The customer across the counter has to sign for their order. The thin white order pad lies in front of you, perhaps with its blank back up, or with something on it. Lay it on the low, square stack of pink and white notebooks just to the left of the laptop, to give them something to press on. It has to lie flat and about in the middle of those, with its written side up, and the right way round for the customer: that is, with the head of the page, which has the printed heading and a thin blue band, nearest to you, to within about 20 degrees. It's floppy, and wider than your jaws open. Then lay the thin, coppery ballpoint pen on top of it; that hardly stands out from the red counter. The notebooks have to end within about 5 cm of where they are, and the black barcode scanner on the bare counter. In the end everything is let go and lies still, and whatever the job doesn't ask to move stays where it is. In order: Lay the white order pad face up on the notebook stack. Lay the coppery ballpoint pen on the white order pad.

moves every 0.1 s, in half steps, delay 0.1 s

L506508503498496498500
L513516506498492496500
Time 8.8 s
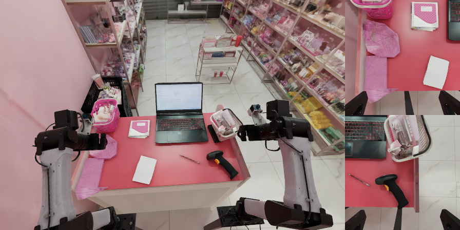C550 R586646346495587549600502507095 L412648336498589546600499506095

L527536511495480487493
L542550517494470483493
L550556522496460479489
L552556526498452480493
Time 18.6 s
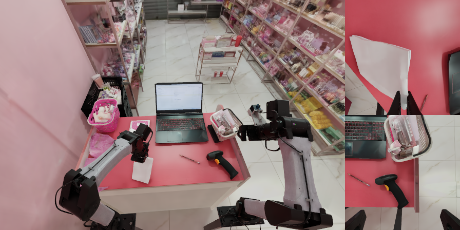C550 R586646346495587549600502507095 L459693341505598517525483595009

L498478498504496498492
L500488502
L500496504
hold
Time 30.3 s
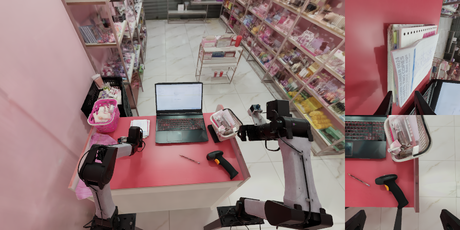C550 R586646346495587549600502507095 L440715390495566575496425566030

L501486490
L502468478
L504448466
L512428463500508504500
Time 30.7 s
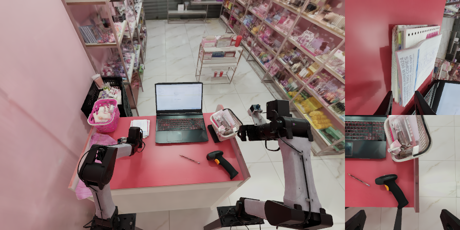C550 R586646346495587549600502507095 L440716388495567574497426567030

L518420464499512510500
L528440469494522519500
L533460471487530529500
L537470478484538534500
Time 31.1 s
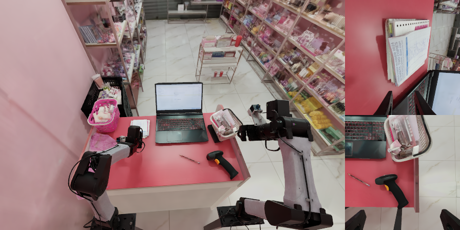C550 R586646346495587549600502507095 L443707383496569573503427569030

L538466484486540537500
L538462484488544537500
L538464482490546537500
L538468482490546535500
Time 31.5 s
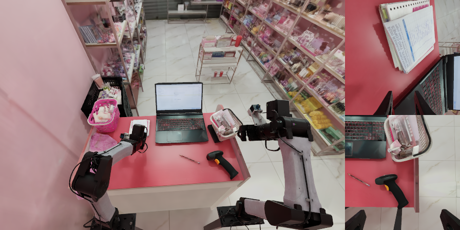C550 R586646346495587549600502507095 L450706380499575566528437572030

L540470482490548535500
L542468484490548533500
L544472485490550533500
L542478482488550533500
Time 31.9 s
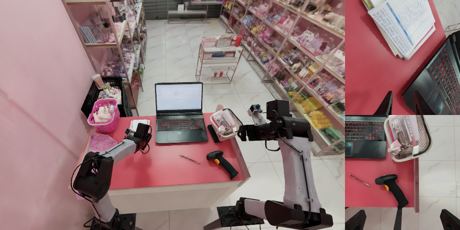C550 R586646346495587549600502507095 L456704378501579561552448567030

L542486480487552531500
L542492480487552531500
L542500480485554531500
L545502479485554529500
